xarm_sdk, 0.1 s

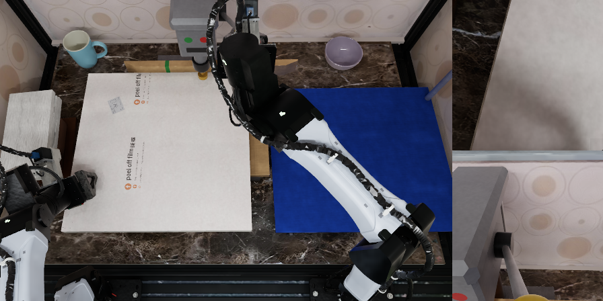R 459 -39 406, 96 5 -26, 5 -100 -1, 32. L 255 353 123, 63 -12 -77, 22 -92 32, 76. Camera -6 -15 942, 39 1 -92, 0 -100 -1
right.set_servo_cartesian([458.7, -38.5, 405.9, -177.3, -74.7, 0.4])
right.set_gripper_position(293)
left.set_servo_cartesian([255.0, 352.7, 122.6, 157.2, -33.5, 26.2])
left.set_gripper_position(697)

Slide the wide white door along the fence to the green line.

right.set_servo_cartesian([460.1, -38.6, 407.9, -182.2, -74.8, 6.5])
right.set_gripper_position(0)
left.set_servo_cartesian([262.6, 324.9, 125.6, 152.2, -32.8, 27.5])
left.set_gripper_position(703)
